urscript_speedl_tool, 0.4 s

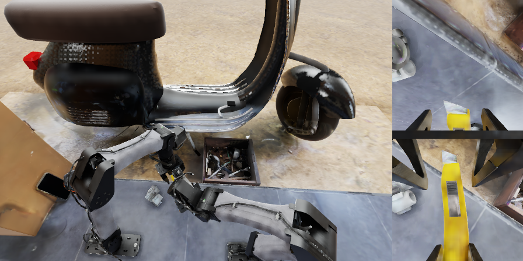R -49 708 270, -31 80 52, 85 -1 53, 27. L -96 712 336, 13 96 -23, 84 1 55, 55. Camera 974, 0 76 65, 100 0 0

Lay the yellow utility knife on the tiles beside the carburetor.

speedl(in_tool([0.000, 0.000, 0.000, 0.00, 0.00, 0.00]), a=5) # right
rq_move(255) # right
speedl(in_tool([0.001, 0.003, -0.001, -0.01, 0.00, 0.00]), a=5) # left
rq_move(106) # left
